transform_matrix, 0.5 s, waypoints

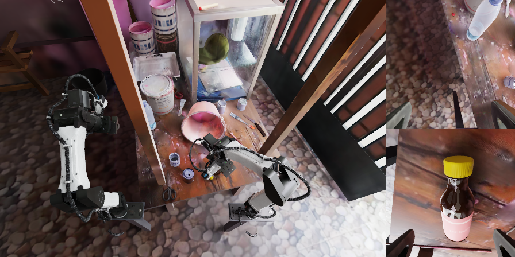R 203 -169 75, 9 -14 -99, 75 66 -2, 94. L 281 348 304, 48 -3 -88, -3 -100 1, 94. Camera -172 -15 973, 56 -1 -83, 1 -100 2
right matrix: -0.651 0.753 0.095 0.203 0.740 0.658 -0.140 -0.169 -0.168 -0.021 -0.986 0.075; gripper: 0.094
left matrix: 0.875 -0.033 0.482 0.281 -0.023 -0.999 -0.026 0.348 0.483 0.012 -0.876 0.304; gripper: 0.094

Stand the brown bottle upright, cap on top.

right matrix: -0.649 0.754 0.102 0.212 0.742 0.657 -0.132 -0.171 -0.167 -0.010 -0.986 0.023; gripper: 0.093
left matrix: 0.875 -0.034 0.483 0.281 -0.024 -0.999 -0.027 0.347 0.483 0.012 -0.875 0.304
